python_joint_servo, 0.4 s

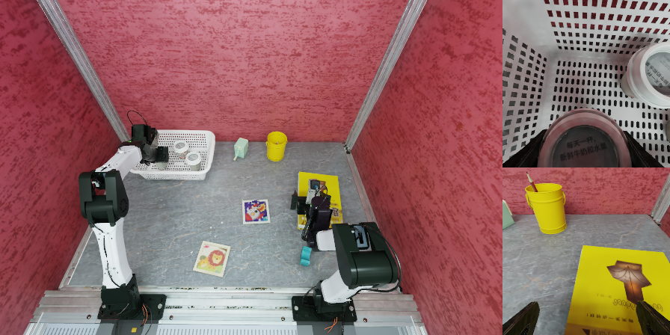R joints 3 90 19 51 5 0, 386 -295 85, 94 -3 -33, -2 -100 3, 93. L joints 4 128 106 -31 0 0, 575 347 82, 58 4 -81, 7 -100 0, 71. Camera -118 -66 866, 63 0 -78, 1 -100 1
right.servo_j([0.056, 1.567, 0.337, 0.895, 0.085, 0.006])
right.gripper.move(0.093)
left.servo_j([0.071, 2.243, 1.849, -0.546, 0.009, -0.004])
left.gripper.move(0.071)

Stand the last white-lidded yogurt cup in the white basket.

left.servo_j([0.084, 2.274, 1.804, -0.422, 0.013, -0.004])
left.gripper.move(0.067)
